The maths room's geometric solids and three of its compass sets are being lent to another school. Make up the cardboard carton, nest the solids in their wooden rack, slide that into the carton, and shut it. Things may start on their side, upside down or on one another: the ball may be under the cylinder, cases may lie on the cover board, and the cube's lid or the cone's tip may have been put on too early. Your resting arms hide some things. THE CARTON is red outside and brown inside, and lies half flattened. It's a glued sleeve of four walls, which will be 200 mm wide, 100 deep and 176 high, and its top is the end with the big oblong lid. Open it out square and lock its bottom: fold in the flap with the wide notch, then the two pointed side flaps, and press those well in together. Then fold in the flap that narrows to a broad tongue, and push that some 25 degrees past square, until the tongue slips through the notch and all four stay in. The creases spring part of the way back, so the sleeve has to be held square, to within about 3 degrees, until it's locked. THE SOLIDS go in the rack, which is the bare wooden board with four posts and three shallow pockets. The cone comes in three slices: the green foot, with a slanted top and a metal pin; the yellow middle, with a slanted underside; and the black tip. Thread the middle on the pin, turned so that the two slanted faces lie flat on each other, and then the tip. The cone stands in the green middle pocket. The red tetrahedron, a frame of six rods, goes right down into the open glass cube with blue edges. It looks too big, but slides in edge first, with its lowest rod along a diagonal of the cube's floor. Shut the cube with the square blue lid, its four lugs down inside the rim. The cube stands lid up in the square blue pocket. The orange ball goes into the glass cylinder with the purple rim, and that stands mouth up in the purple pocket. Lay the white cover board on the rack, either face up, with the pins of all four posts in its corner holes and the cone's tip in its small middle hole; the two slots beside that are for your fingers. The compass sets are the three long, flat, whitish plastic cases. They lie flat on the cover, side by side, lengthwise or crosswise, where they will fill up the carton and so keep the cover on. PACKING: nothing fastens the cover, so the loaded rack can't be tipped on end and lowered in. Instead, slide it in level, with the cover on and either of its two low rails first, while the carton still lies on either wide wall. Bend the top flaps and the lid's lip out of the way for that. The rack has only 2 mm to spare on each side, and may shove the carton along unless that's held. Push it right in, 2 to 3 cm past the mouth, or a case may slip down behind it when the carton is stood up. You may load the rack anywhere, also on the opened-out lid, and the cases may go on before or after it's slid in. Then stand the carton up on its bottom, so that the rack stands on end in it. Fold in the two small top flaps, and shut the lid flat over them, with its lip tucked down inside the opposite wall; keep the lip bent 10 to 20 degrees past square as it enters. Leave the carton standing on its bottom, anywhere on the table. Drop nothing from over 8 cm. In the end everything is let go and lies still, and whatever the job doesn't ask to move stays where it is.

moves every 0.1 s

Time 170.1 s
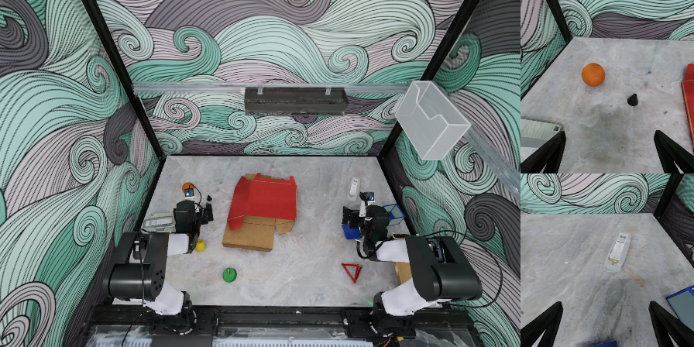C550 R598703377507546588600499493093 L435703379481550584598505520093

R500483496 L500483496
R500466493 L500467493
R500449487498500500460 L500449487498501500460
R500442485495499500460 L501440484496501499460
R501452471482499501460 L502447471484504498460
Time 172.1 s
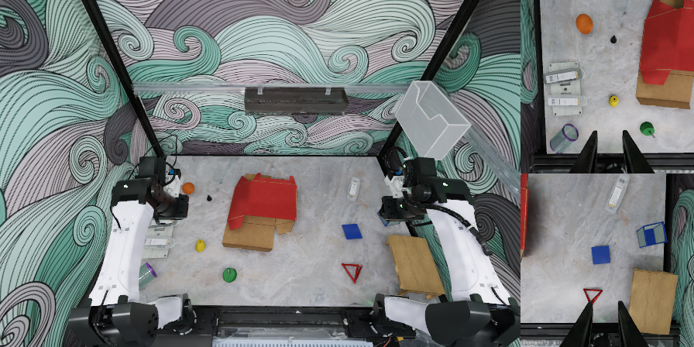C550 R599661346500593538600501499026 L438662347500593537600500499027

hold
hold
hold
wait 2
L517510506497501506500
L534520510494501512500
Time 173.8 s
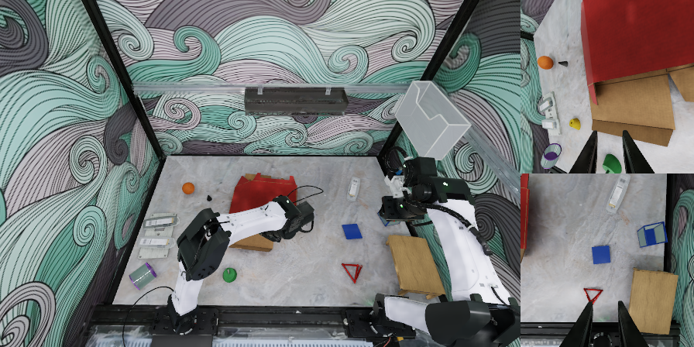C550 R599661346500593538600501499026 L503694352459575552579558479027

L569518500537514511500
L571516497539516508500
L563513496537516505500
L557510497534516502500
L532511507526510501500
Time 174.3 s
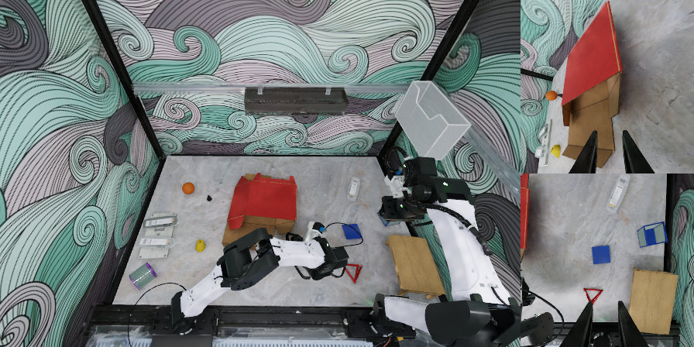C550 R599661346500593538600501499026 L530706347469548582569571484027

L514512517519505500500
L502507518513502501500
L496505513509501503500
L496502506507501504500
L496501502506501505500
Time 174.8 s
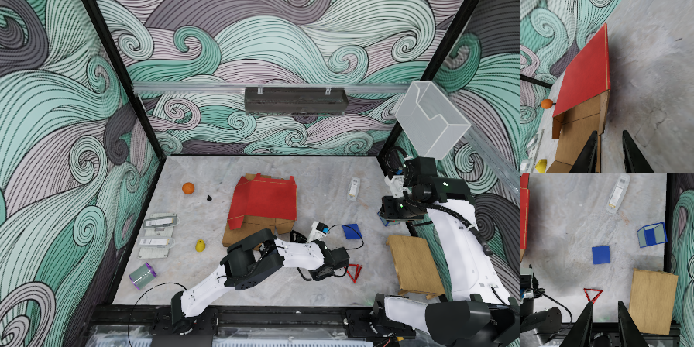C550 R599661346500593538600501499026 L533708351473542587572568489027

L494501501505501505500
L493502500505501506500
L494502500504500505500
L497500500503500503500
L498500500
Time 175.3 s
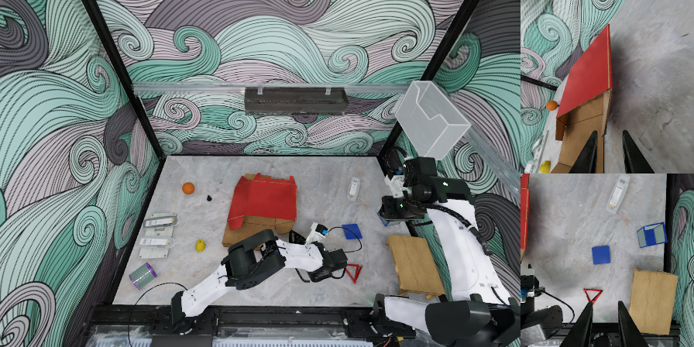C550 R599661347500593538600501499026 L532709352472537588569572492027

L498498500
L499499499
hold
hold
L496502506
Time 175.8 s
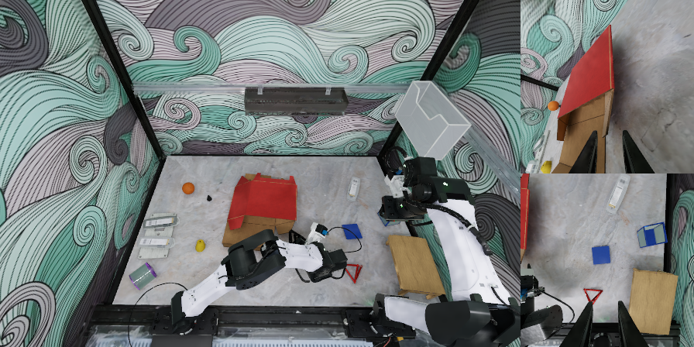C550 R599661347500593538600501499026 L531708352472536589569572492027

L494503512500500501500
L494505515
L496502520
L500500520
L503498520501500497500
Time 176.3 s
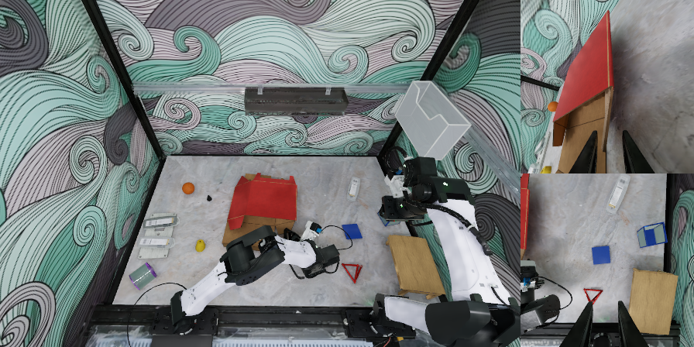C550 R599661347500593538600501499026 L527713357469536588565575492027

L505496518501501496490
L504497518501501496490
L503498516501501497494
L503498516501501497500
L504497516501501496500
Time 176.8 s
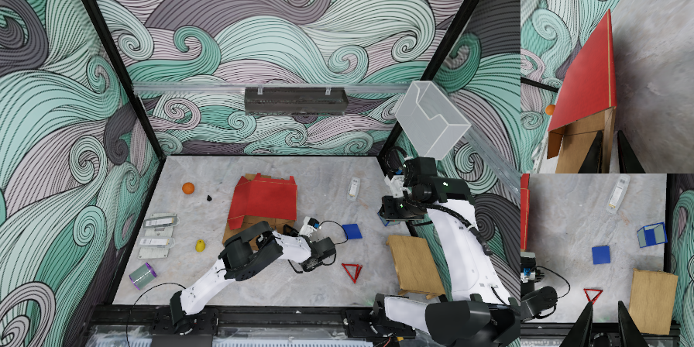C550 R599661347500593538600501499026 L526715362469536588566575492017

L503499515501501497500
L504498512500501497500
L505497508500501497500
L506497505500501496500
L505497503500501496500
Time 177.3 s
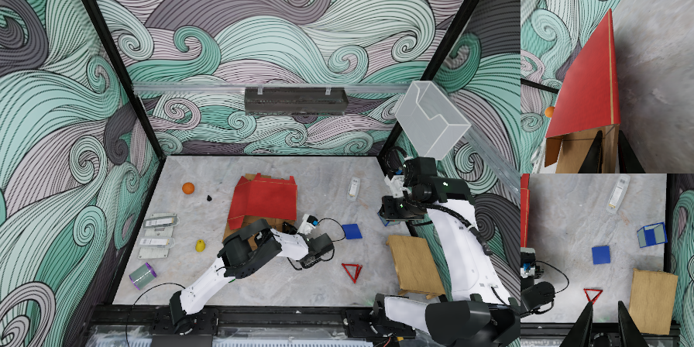C550 R599661347500593538600501499026 L526715365469535588565575493017

L505497503500501497500
L504497503500501497500
L504497503500501497500
L503498502
L502498501
